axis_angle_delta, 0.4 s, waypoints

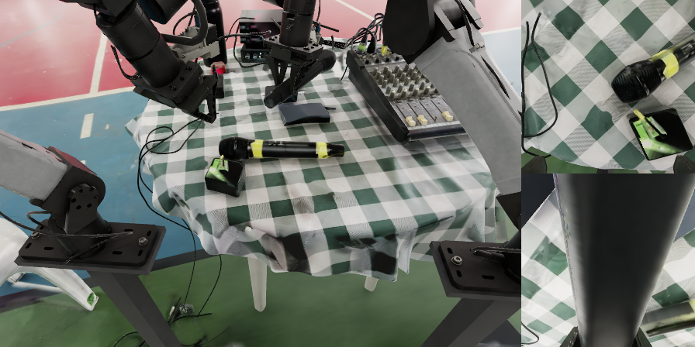R 351 21 98, -10 13 -99, -47 -88 -7, 34. L 201 180 134, 36 -20 -91, -50 -87 0, 89. Camera -252 0 412, 72 11 -68, 10 -99 -5

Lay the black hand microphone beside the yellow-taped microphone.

right position: -2.2 -2.0 0.6; rotation: 0.01 0.02 1.00 35.6; gripper: 0.8
left position: 0.0 0.0 0.0; gripper: 9.0
